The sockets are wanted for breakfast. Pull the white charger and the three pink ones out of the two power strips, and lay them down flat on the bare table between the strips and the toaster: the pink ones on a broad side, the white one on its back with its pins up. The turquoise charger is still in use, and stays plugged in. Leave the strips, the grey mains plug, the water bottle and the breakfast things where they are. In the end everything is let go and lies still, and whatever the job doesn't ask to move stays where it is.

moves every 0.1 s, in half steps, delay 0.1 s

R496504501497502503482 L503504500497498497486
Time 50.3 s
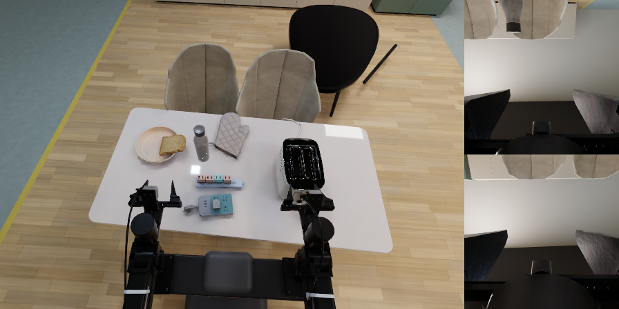C560 R561696335501511599400498501084 L438696338502510600400500502084

R491508502494504505482 L506510501495496494486
R487518503490508510489 L507518502489490486492
R485524504486512514500 L508526504483486483500
R482526507483516517500 L509528505481480480500
R481526508482518520500 L511530507480478475500
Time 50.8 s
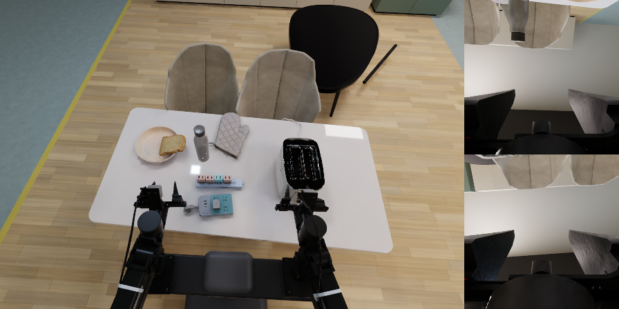C560 R556701336503520598400492504067 L442702338499521598400508497070

R478524508484518521500 L513528507480474472500
R478524508484520521500 L516528507480474470500
R474526509482520522500 L516530507480474470500
R471530508482520522500 L518534506479474468500
R468534508480522526500 L523538507475472466500
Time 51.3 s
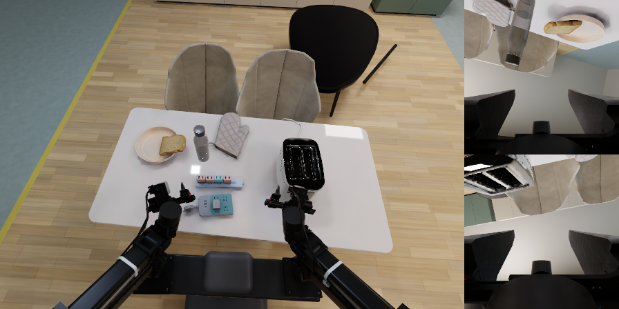C560 R549709337510537592404480518067 L447711339490541591406526478070

R465536508477522526500 L525544505474470465500
R461544509474524529500 L528552506468468461500
R457552507471526528500 L531558506466466461500
R449560508467528532500 L539564504462466456500
R444564507464530535500 L541568503459464453500
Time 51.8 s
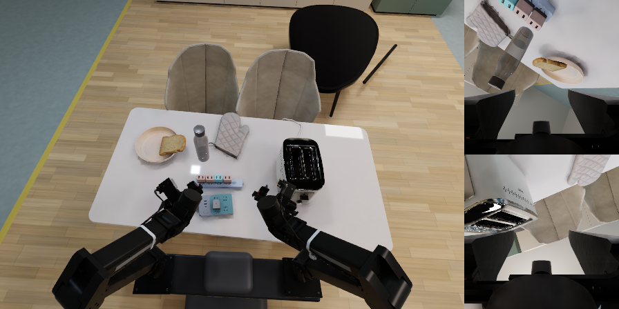C560 R538718339513559580415466540067 L456723341487567573425541449070

R434576505458532540500 L544570503458464452500
R429582504452534542500 L542572502457462453500
R423588503449536544500 L542572502455464454500
R423590503447538546500 L544570500455464454500
R422592502446538544500 L544570500455464454500
